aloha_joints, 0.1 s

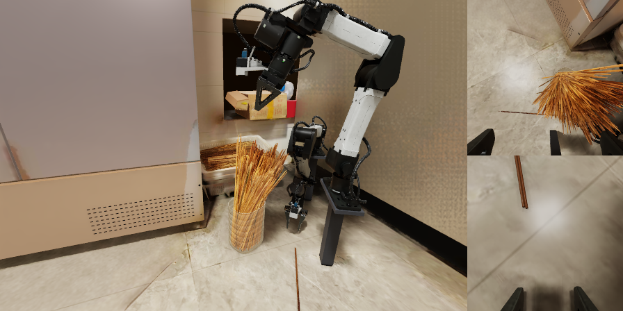R joints 68 173 46 74 -4 -7, 112 80 29, 15 59 -79, 97 -24 1, 44. L joints 12 78 98 -83 6 12, 280 274 605, 46 -1 -89, -2 -100 0, 94. Camera 252 908 681, 15 -92 -35, -99 -16 0
[0.211, 1.360, 1.711, -1.456, 0.099, 0.204, 1.00, 1.184, 3.017, 0.806, 1.291, -0.078, -0.116, 0.47]

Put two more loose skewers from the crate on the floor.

[0.211, 1.360, 1.711, -1.456, 0.099, 0.204, 1.00, 1.098, 2.922, 0.699, 1.432, -0.086, -0.164, 0.47]
